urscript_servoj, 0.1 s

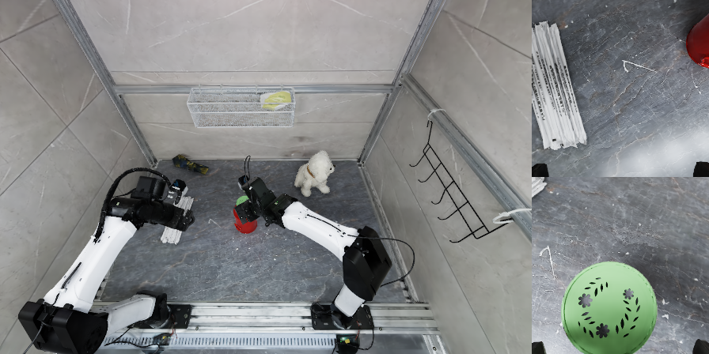R joints 46 95 76 -29 8 8, 332 7 188, 56 37 -74, 57 -82 2, 93. L joints -8 67 66 -62 5 10, 272 249 209, 43 -16 -89, -34 -94 0, 94. Camera -121 -57 886, 65 1 -76, 0 -100 -1
servoj([0.8106, 1.6554, 1.3282, -0.5117, 0.1429, 0.1340]) # right
rq_move(2) # right
servoj([-0.1439, 1.1690, 1.1538, -1.0787, 0.0865, 0.1808]) # left
rq_move(1) # left

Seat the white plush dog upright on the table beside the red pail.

servoj([0.7427, 1.5891, 1.3351, -0.5469, 0.1317, 0.0940]) # right
rq_move(0) # right
rq_move(0) # left
